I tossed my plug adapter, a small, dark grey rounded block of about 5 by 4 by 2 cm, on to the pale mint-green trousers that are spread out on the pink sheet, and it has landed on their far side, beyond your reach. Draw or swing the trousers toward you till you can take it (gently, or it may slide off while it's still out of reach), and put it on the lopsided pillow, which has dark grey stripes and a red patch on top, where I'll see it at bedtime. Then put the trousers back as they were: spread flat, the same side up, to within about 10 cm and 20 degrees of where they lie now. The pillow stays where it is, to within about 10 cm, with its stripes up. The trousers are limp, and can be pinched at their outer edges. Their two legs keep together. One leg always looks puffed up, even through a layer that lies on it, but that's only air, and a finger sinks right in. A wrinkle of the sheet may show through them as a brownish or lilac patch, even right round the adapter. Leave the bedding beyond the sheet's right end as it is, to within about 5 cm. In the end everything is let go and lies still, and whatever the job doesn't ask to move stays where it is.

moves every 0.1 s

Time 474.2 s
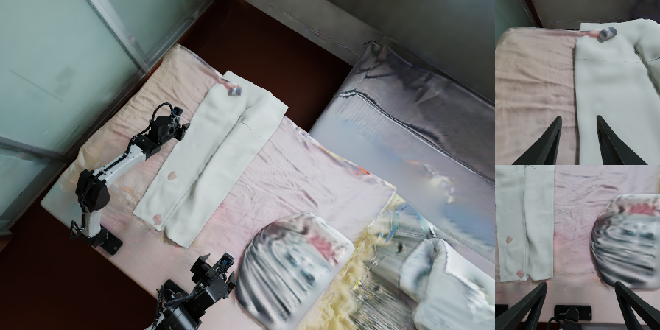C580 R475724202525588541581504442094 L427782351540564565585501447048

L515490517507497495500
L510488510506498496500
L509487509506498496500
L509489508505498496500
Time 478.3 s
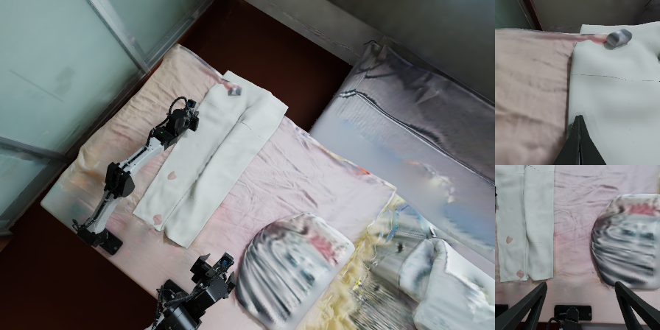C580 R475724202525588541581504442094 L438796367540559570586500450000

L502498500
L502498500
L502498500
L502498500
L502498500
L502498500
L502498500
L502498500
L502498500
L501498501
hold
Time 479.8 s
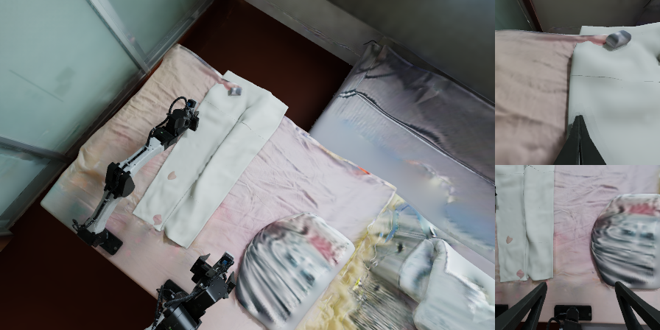C580 R475724202525588541581504442094 L438795367541559570586500449000

hold
hold
hold
L500500500500500500516
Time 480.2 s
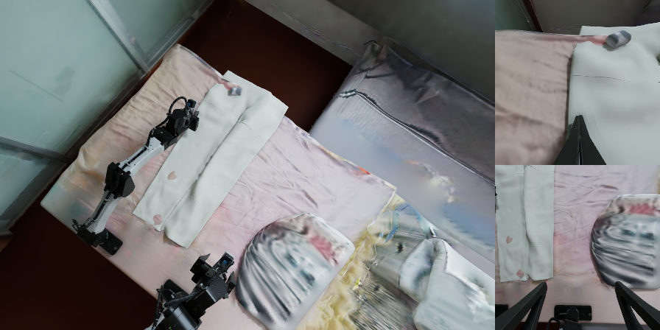C580 R475724202525588541581504442094 L438795367541559570586500449001

L500500500500500500516
L500500500500500500512
hold
hold
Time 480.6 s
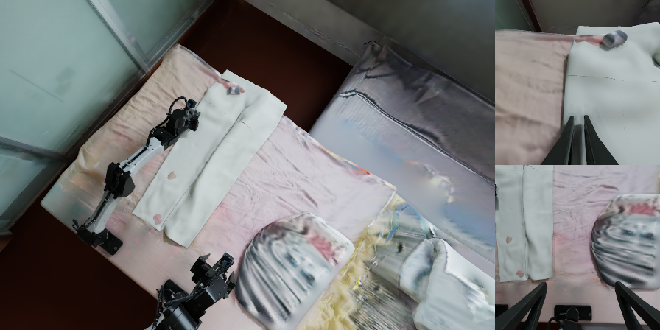C580 R475724202525588541581504442094 L438795367541559570586500449014

hold
L500500500500500500517
L500500500500500500517
L500500500500500500509
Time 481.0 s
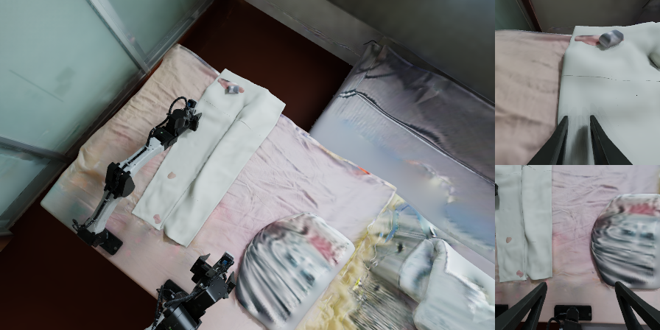C580 R475724202525588541581504442094 L438795367541559570586500449031

hold
hold
hold
L500500500500500500516
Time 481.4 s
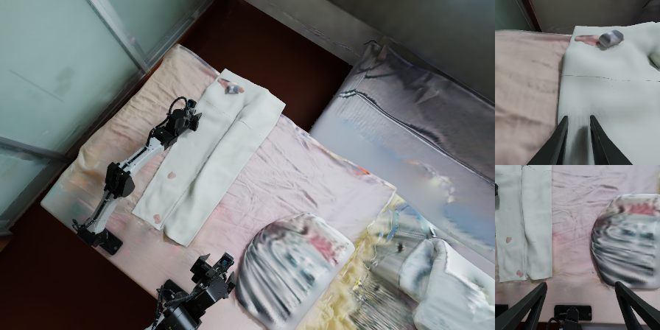C580 R475724202525588541581504442094 L438795367541559570586500449034

L500501500500500500516
L500502500500500500509
L499504500
L499506500
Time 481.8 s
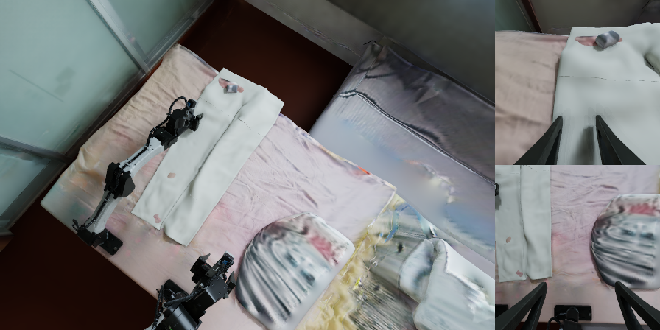C580 R475724202525588541581504442094 L439795367542558570586500449046

L499507499
L500506499
L500505499
L500504500
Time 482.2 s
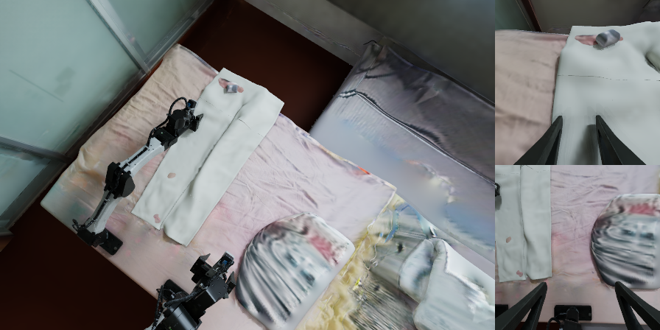C580 R475724202525588541581504442094 L439796367542558570586500449046

L499504500
L499504500
L500504499
L500504499
L500503499
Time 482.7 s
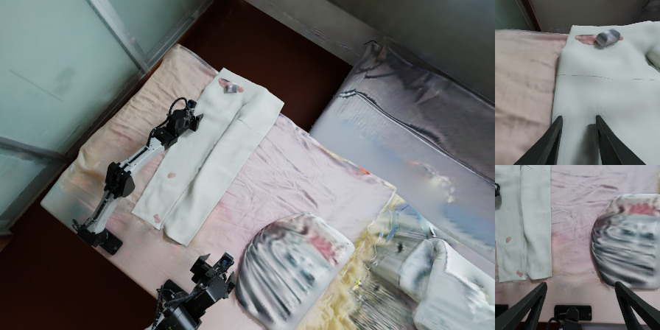C580 R475724202525588541581504442094 L439796367542558570586500449046

L499503500
L499503500
L500503499
L500502499
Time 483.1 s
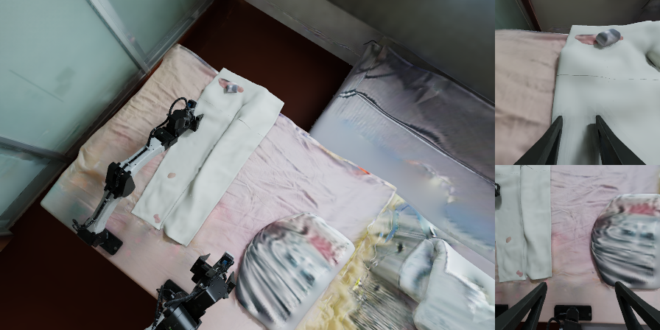C580 R475724202525588541581504442094 L439796367542558570586500449046

L500502499
L499502500
L499502500
L500502499
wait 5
L499496500
L499490500
L496483501
L494476502
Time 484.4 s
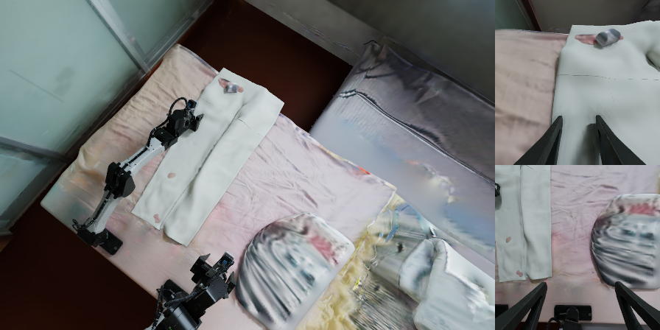C580 R475724202525588541581504442094 L439796367542558570586500449046

L488475505499498500500
L483475508
L480480510
L477486512500497500500
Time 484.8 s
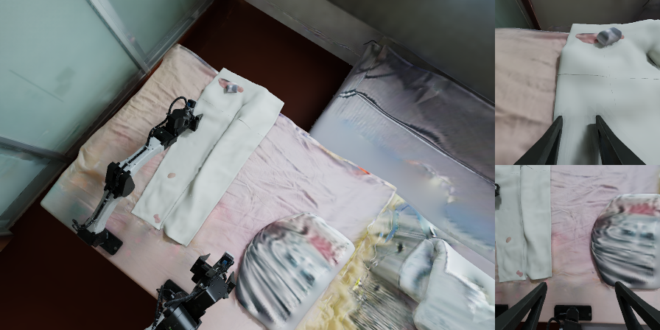C580 R475724202525588541581504442094 L438796367542559569586500449046

L478492511501497500500
L480498509501497500500
L481499508500497501500
L481500507499497501500
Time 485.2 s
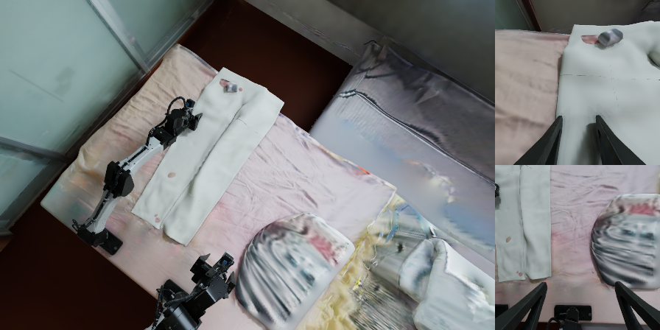C580 R475724202525588541581504442094 L437797368543557570586499449046

L481500506498497502500
L481500506498497502500
L481500506498497502500
L481500506498497502500
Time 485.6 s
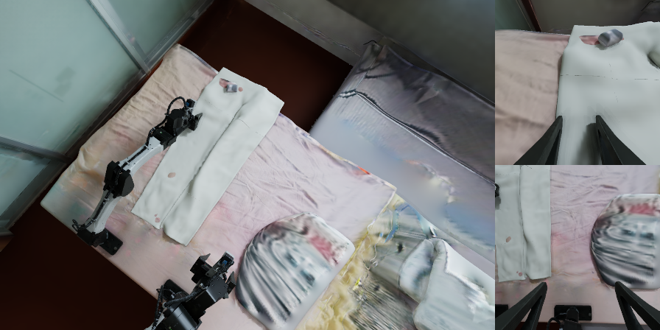C580 R475724202525588541581504442094 L437797369543557570586499448046

L482500506498497502500
L482500505498497502500
L483500504498497503500
L486500503498497503500
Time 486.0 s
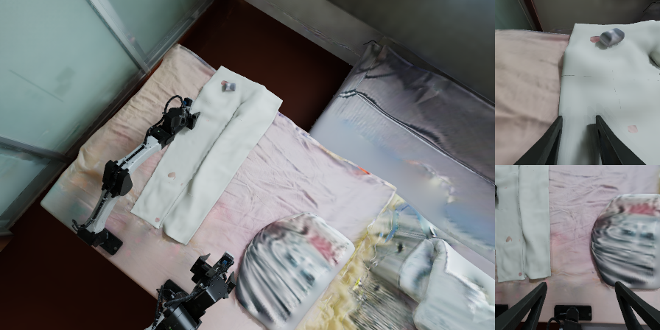C580 R475724202525588541581504442094 L434796370542557571586499449046

L493501500498498502500
L500501496
L504499494
L504499495
